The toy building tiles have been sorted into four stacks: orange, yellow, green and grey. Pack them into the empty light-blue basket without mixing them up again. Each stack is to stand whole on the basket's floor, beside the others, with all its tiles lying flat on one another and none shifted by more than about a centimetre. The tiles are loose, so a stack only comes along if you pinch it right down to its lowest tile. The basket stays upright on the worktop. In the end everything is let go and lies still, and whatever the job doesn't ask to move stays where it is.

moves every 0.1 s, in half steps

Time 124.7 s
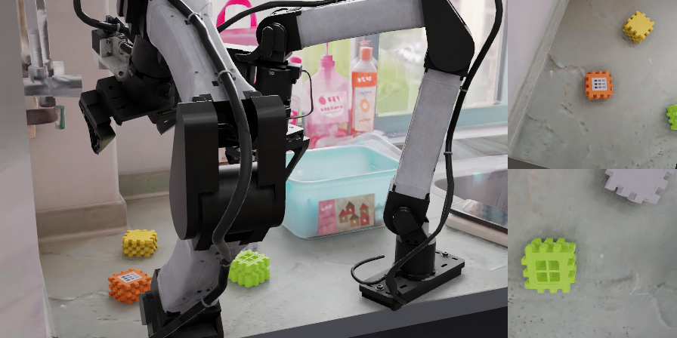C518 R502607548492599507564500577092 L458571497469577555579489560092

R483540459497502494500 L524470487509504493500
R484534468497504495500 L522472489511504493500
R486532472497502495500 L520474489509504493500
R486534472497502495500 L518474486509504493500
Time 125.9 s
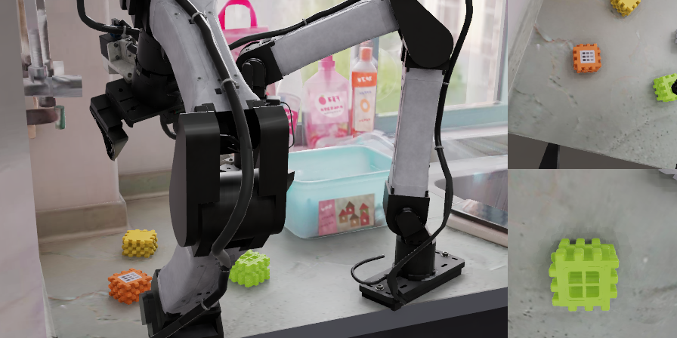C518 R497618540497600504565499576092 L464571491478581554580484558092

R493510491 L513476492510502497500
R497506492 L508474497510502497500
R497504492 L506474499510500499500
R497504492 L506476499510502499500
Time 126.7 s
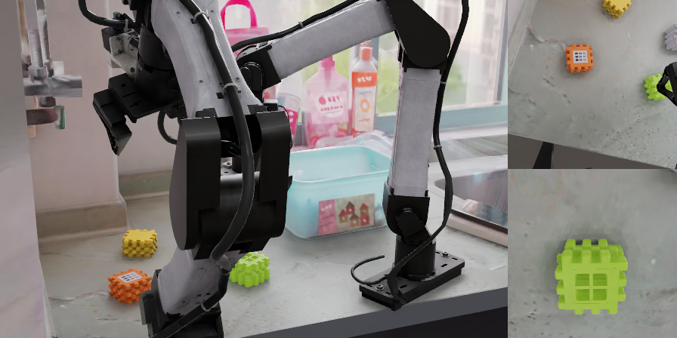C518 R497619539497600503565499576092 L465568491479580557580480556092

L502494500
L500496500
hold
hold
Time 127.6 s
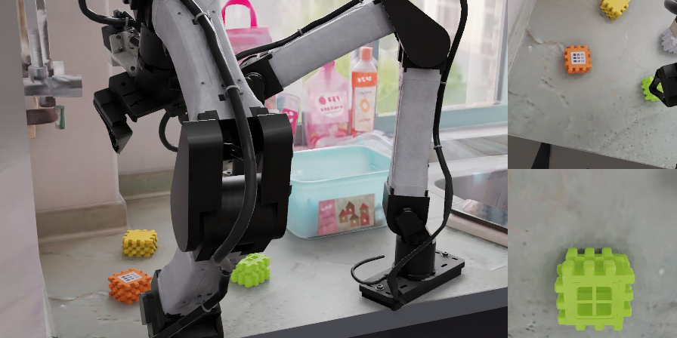C518 R496622539495600503565501576092 L466568490480579558580480556092

R510568501
R508560501
R508538501
R506530503
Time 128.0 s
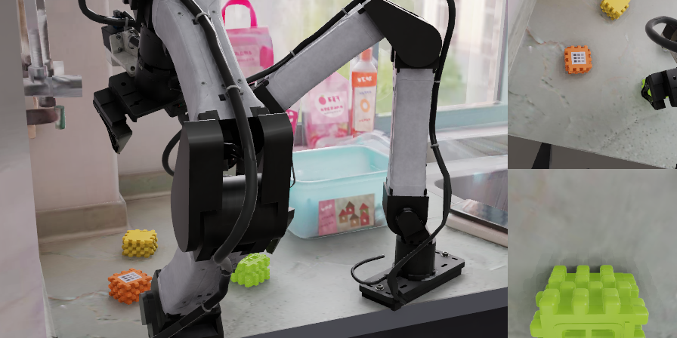C518 R497633539496600503565500576092 L466568490480579558580480556092

R500526502
R502528502
R504526503501496496500
R504516503
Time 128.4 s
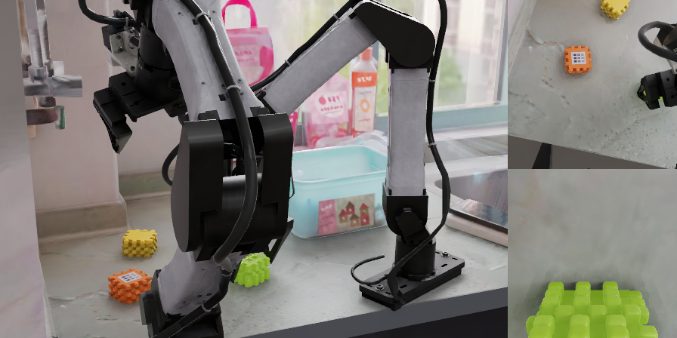C518 R497638539496600503565500576092 L466568490480579558581480556092

R502514502
R498514502
R495518503
R500514502
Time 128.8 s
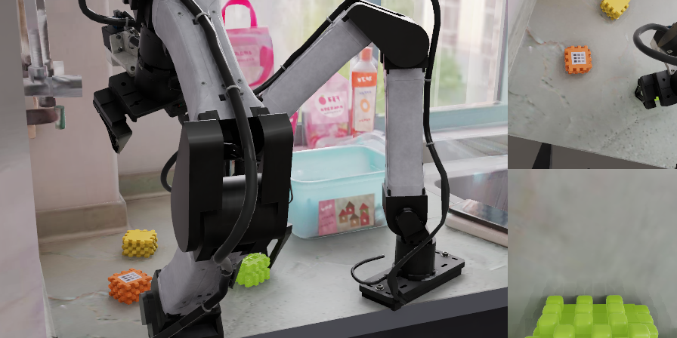C518 R496640539496600503565500576092 L466568490480579558581480556092

R500510502500496500476
R500508502500496500476
R498506502498496500488
R500506498
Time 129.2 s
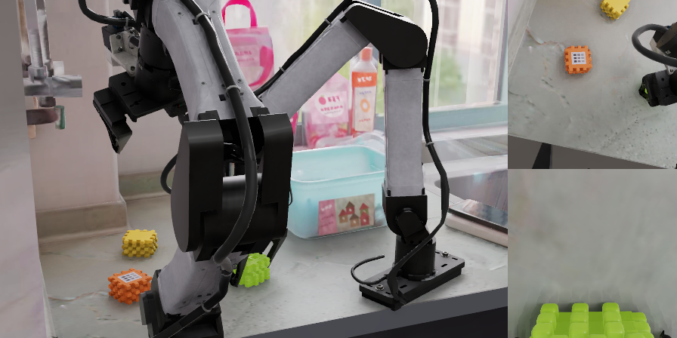C518 R496640539496600505565499576069 L466568490480579558581480556092

R500506498
R500506498
R500506498
R500506498
R500506498
R500506498
R500506498
R500506498
R500506498
R500506498
R500506498
R500506498498496500475
R500506498498496500475
R502506498496496497488
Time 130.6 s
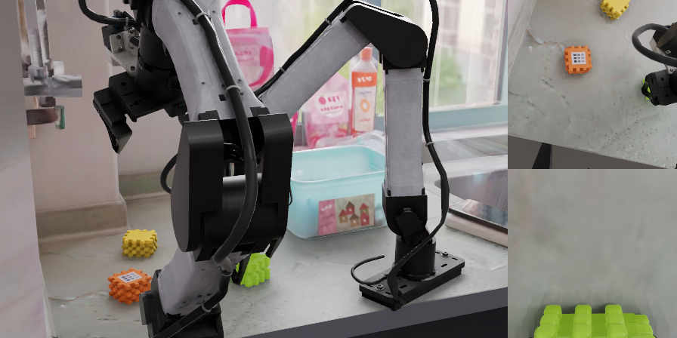C518 R496640539496600505565499576055 L466568490480579558581480556092

R503506496496496497490
R503506496496498497490
R502506498496498497490
R502494498496498501490
R503482496497498504490
R504454501497496504490
R505424505497492504490
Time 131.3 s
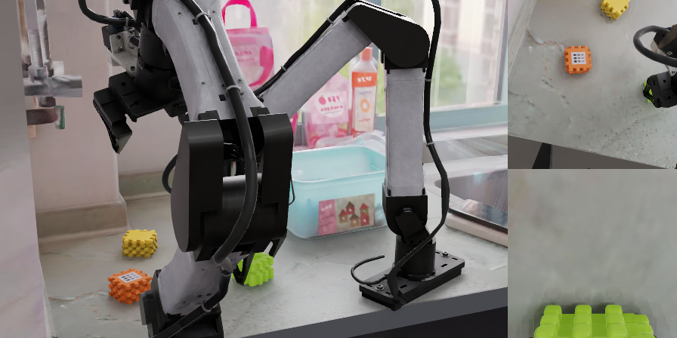C518 R499639538499600503563498577055 L466568490480579558581480556092

R507398533499482508490
R500382561500472516490
R512382585502462516490
R521388592502452516490
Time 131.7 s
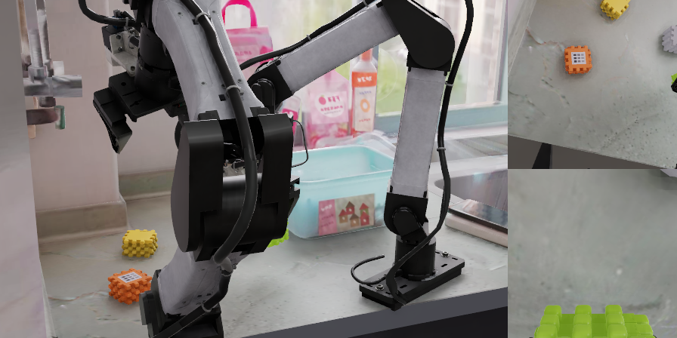C518 R505624547500600500556500583055 L466568490480579558581480556092

R529394597502444514490
R533396597504440513490
R530408589504440513490
R525420582506444513490
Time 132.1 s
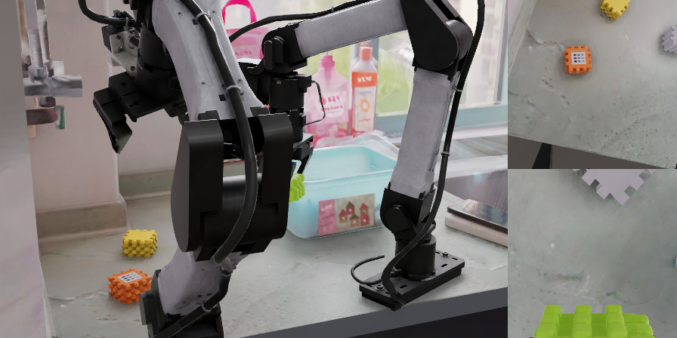C518 R512612562498600498537503593055 L466568490480579558581480556092

R526430576506446513490
R517446553507458511490
R521456555507460509490
R528460562505462507490
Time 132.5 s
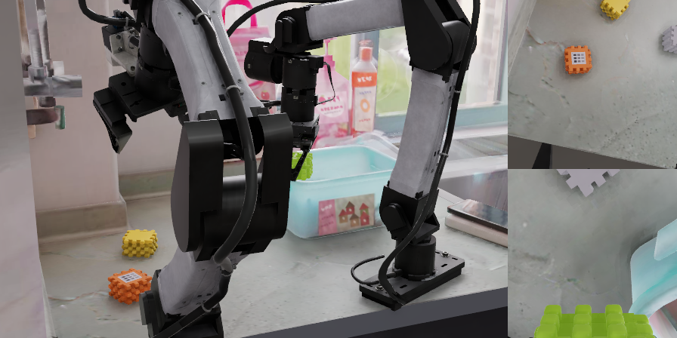C518 R517606571496600498520503598055 L466568490480579558581480556092

R536458578505460507490
R524466556503466505490
R524472556503464505490
R531474565503464505490
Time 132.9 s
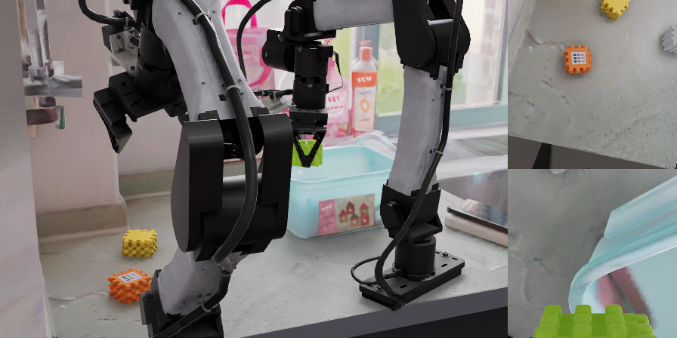C518 R522604581495600497506504600055 L466568490480579558581480556092

R541474580505462505490
R528478556505468505490
R528478556505466505490
R534476563505466505490
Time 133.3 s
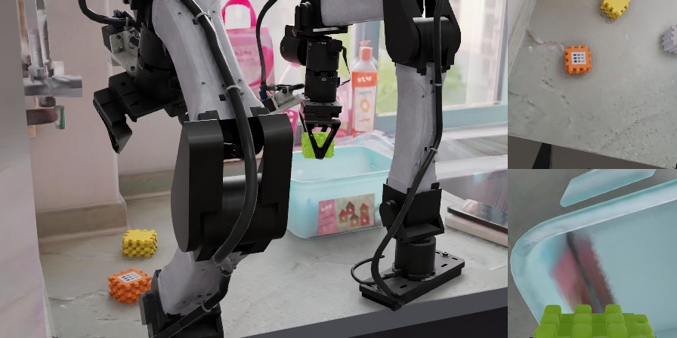C518 R528603591495600496492503600054 L466568490480579558581480556092

R543478579506466503490
R530480557506472503490
R532482557506470503490
R539480564506468503490
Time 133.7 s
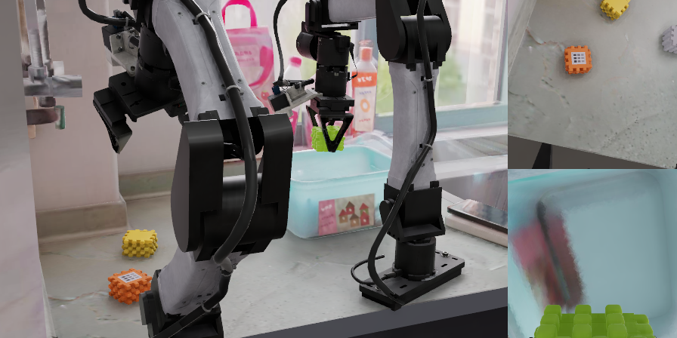C518 R533603601495600496479503598054 L466568490480579558581480556092

R548482577506468503490
R535484555504474503490
R527488550506476503490
R524490548508480501490
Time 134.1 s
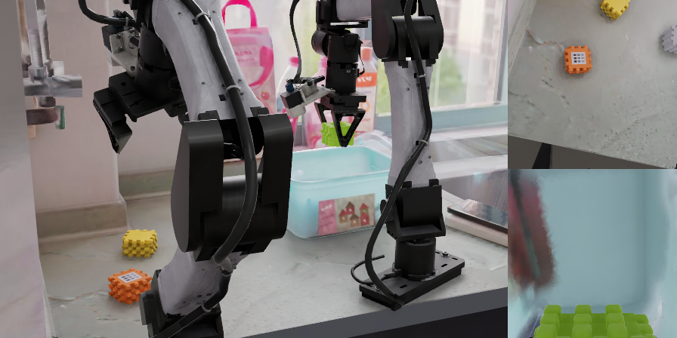C518 R538603609495600496468503595054 L466568490480579558581480556092

R525492550508482501490
R524494548508484501490
R520490541508488501490
R516494531506492501490
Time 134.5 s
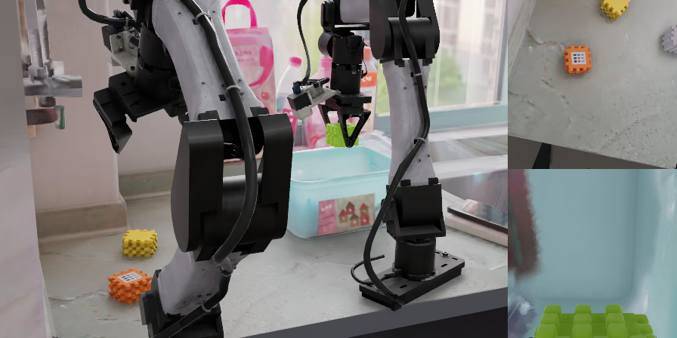C518 R541605614495600495462503592054 L466568490480579558581480556092

R513498522504494501490
R512502518
R512504514
R513506510502498500490
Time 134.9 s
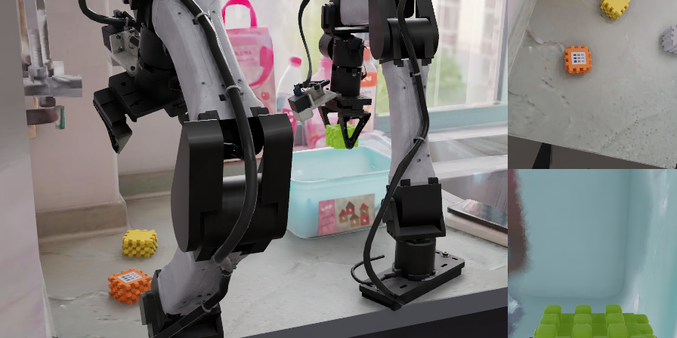C518 R541607616495600496459501591054 L466568490480579558581480556092

R514510504
R514510502
R514508500
R514504500
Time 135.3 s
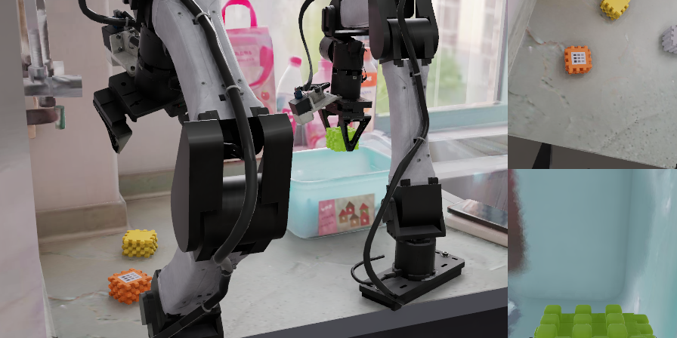C518 R541608616495600496458501591054 L466568490480579558581480556092

R512500502
R512500502
R512500502
R510500501
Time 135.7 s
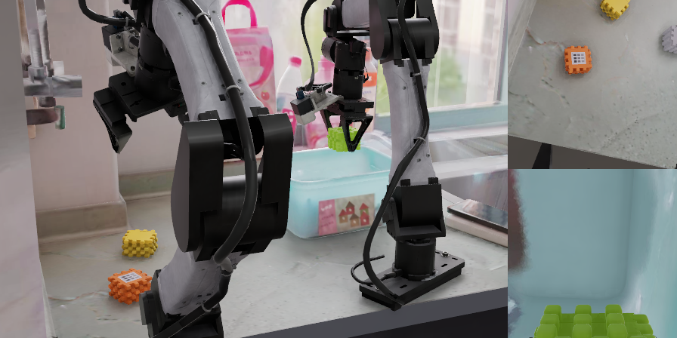C518 R542608617495600496459501591054 L466568490480579558581480556092

R506500501
hold
hold
hold
R501516496
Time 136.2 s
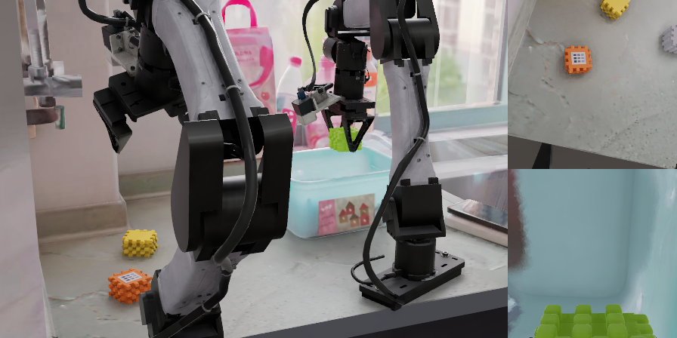C518 R543608617495600496459501591054 L466568490480579558581480556092

R503534492
R504560488498500500490
R503570490
R503568492
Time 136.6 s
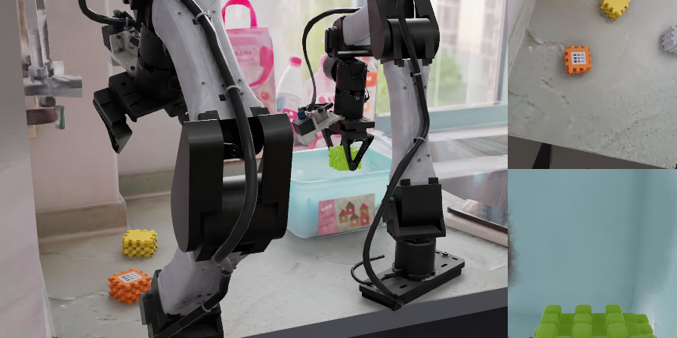C518 R543619616495600496459501591054 L466568490480579558581480556092

R503570490
R503568492
R501562490
R501540492
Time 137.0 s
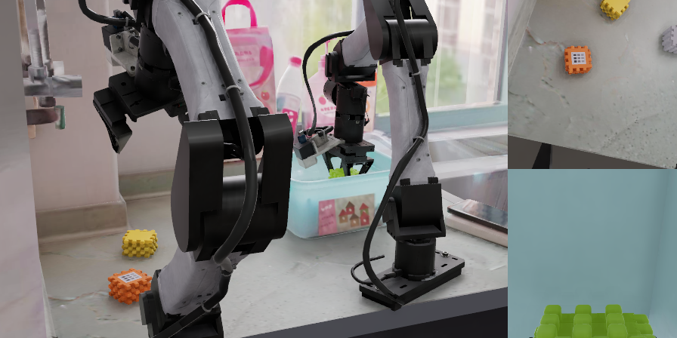C518 R543629616495600497459501591054 L466568490480579558581480556092

R501532494
R501528496
R501530494
R501528494
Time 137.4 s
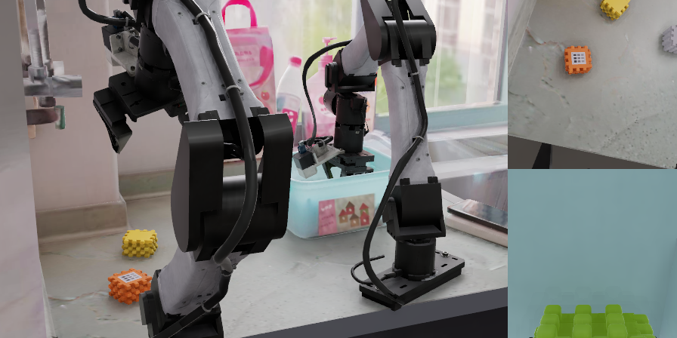C518 R543635616495600496459501591054 L466568490480579558581480556092

R501518496
R500516498
R500516500
R500518502
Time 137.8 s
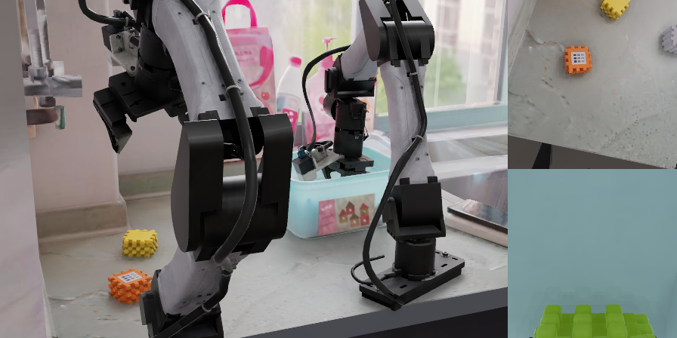C518 R543637616495600496459501591054 L466568490480579558581480556092

R500516498
R500512498
R500510498
R500508498
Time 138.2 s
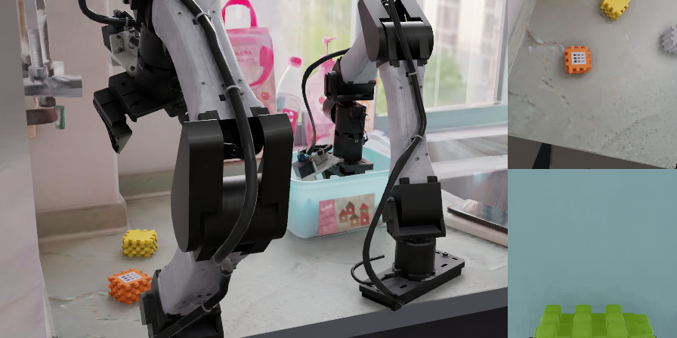C518 R543639616495600496459502591054 L466568490480579558581480556092

R500506498
R500504498
R500504498
R500504498
hold
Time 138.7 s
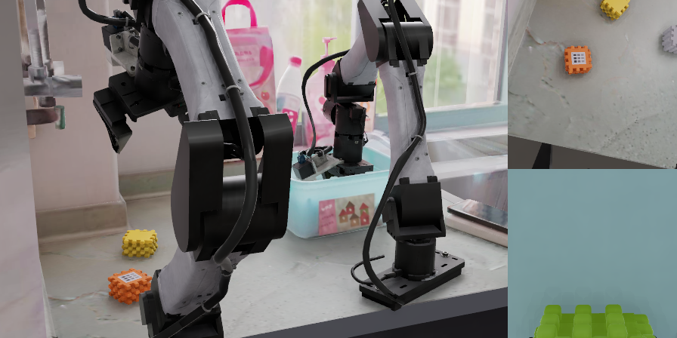C518 R543639616495600496459502591054 L466568490480579558581480556092

hold
hold
hold
R500500500498498500514
R500500500498498500509
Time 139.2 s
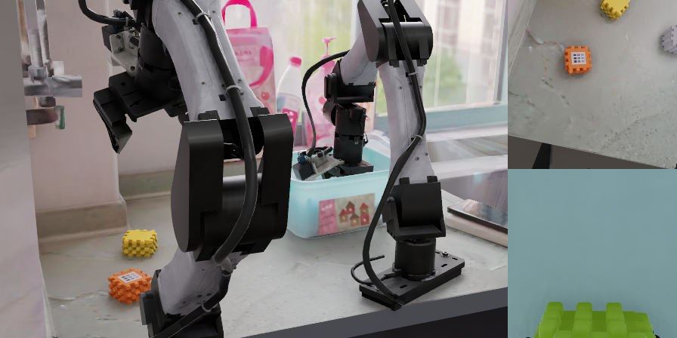C518 R543640616495600495458502591061 L466568490480579558581480556092

R498498502500498500505
R497498504
R497498504
hold
R497498504
R497482504504500501500
R497466506508500501500
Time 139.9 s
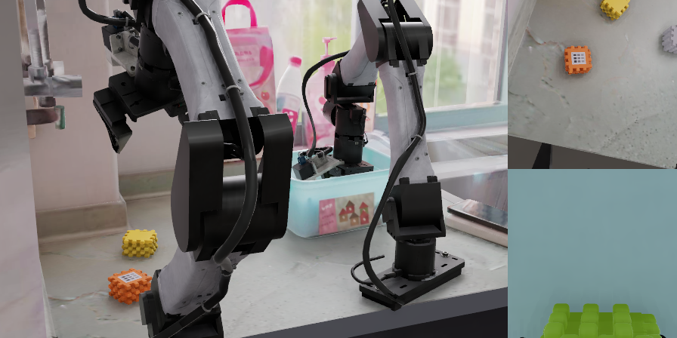C518 R543640616495600495458502591063 L466568490480579558581480556092

R497440506514500502500
R497416508522500503500
R496390518533500507500
R496380518537500507500
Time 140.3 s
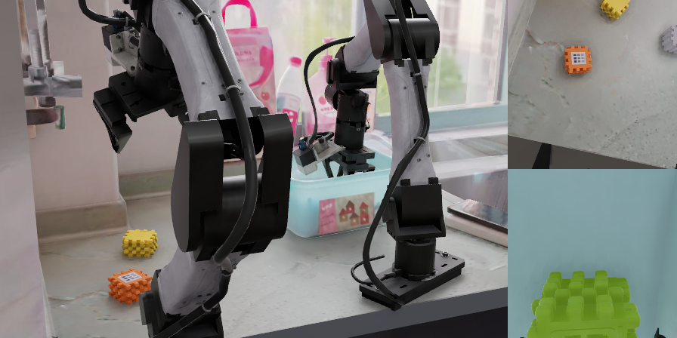C518 R543632617493600502458495591063 L466568490480579558581480556092

R494366511528504504500
R495354509518508502500
R469364494514518502500
R446380468514528502500
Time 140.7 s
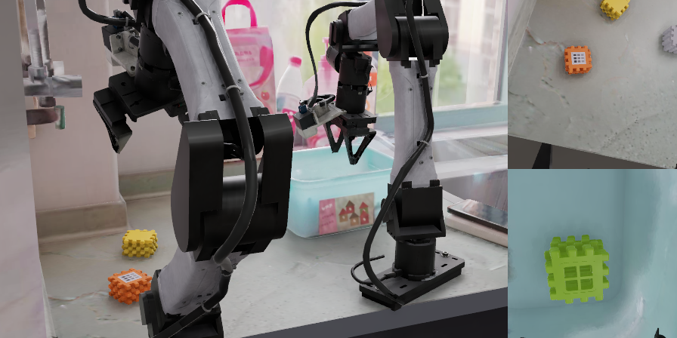C518 R541612616492599509461489592063 L466568490480579558581480556092

R433422442508532501500
R436452439506534501500
R444474438502536500500
R465486447500530498500
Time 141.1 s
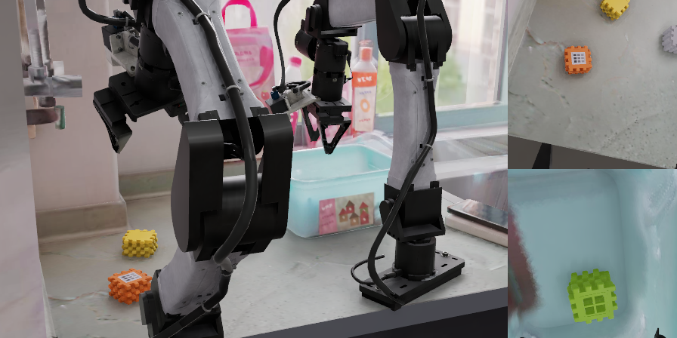C518 R529605607493599510471488595063 L466568490480579558581480556092

R468492443498532498500
R462490438500534498500
R449488428500534498500
R467488447502528500500
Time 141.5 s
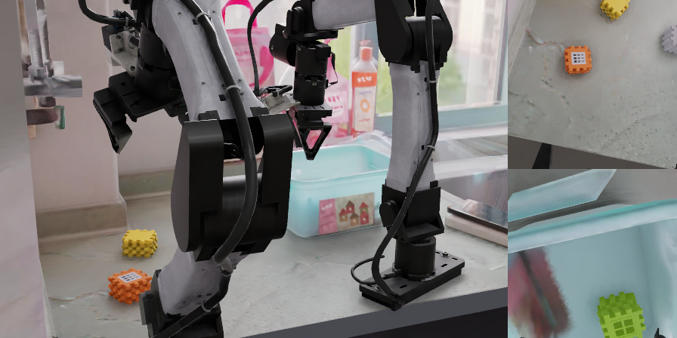C518 R521605598495600508481491598063 L466568490480579558581480556092

R469488447502532500500
R466490441500534500500
R451490429500536500500
R469490449502530500500
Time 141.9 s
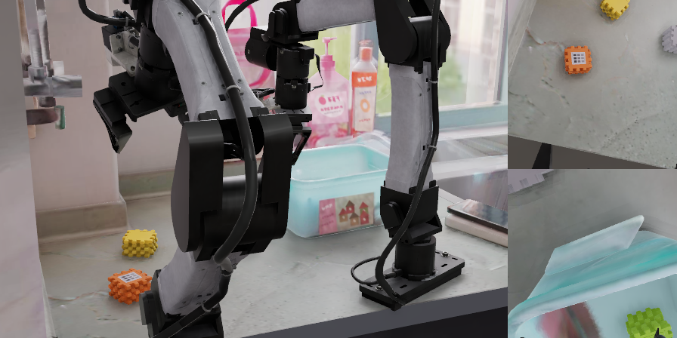C518 R513605590496600507492493599063 L466568490480579558581480556092

R471492449502534502528
R467494445500536500528
R455496431500536502514
R471494449502530500500
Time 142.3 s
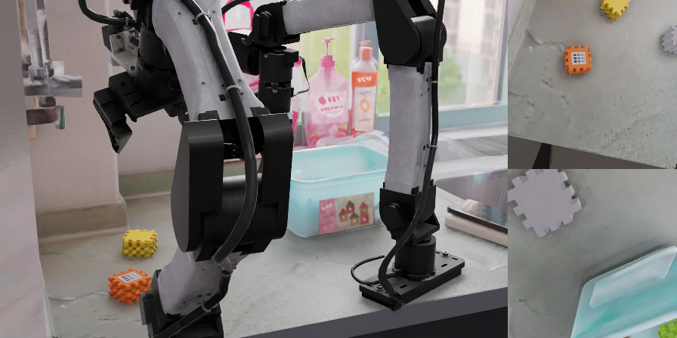C518 R506605582496600506503494600091 L466568490480579558581480556092

R468500451500532500500
R463504448500534500500
R450508436498536502500
R466506457500532500500
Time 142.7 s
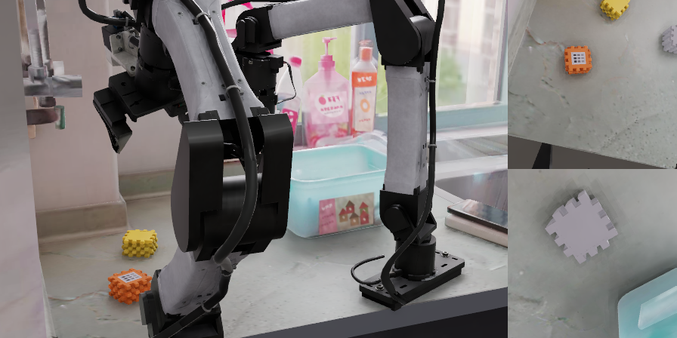C518 R499607572497600504516497599091 L466568490480579558581480556092

R463504459500534502500
R452504455501534504500
R437504443501536506500
R449498461503530506500
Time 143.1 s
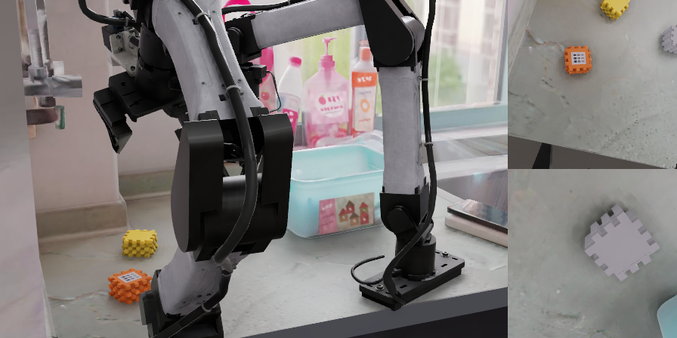C518 R493610564499600502528498596091 L466568490480579558581480556092

R449496463503532508500
R441496457503534510500
R429498446503534510500
R447496458501528508500
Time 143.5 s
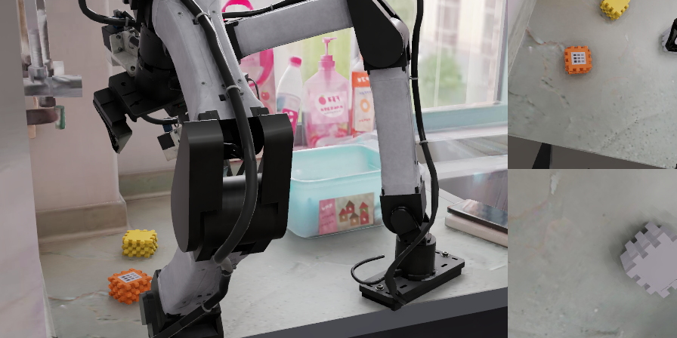C518 R485612556498600502540498592091 L466568490480579558581480556092

R447496458501530510500
R440496453500532512500
R427500441500532512500
R446498454501526508500
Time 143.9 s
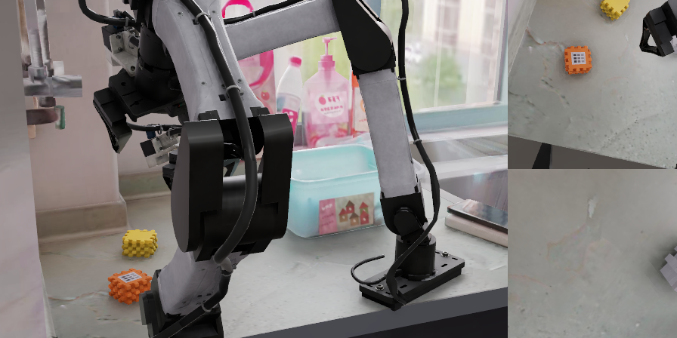C518 R477614550496600503549500587091 L466568490480579558581480556092

R448498454499528508500
R440496449498530512500
R430498438498532512500
R448496452499526510500
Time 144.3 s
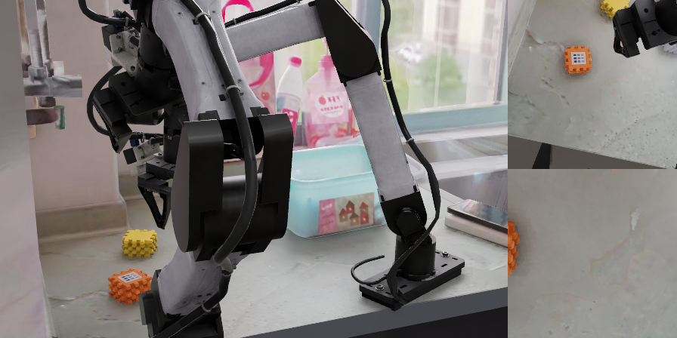C518 R469616542495600502558501581091 L466568490480579558581480556092

R450498451499526508500
R445500444499528508500
R440504435499528506500
R460502452501522504500
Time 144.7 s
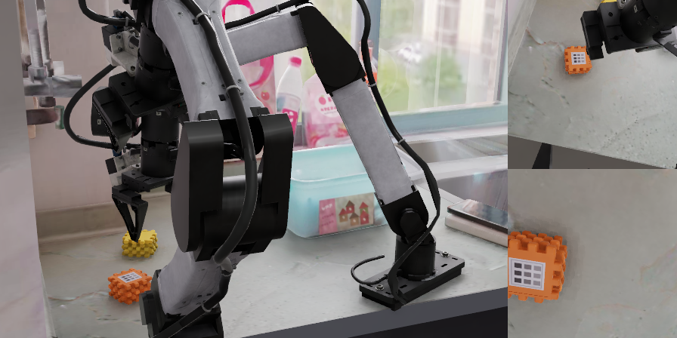C518 R460619532494600502567503574091 L466568490480579558581480556092

R465500465501522504500
R462496470501520506500
R460498468501518506500
R470500470501514504500
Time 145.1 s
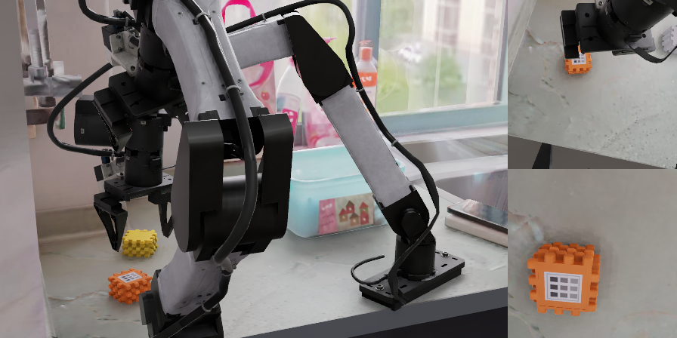C518 R455621528493600501573504568091 L466568490480579558581480556092

R475498474503512505500
R480498483503510505500
R484500488504508503500
R485502490504506503500
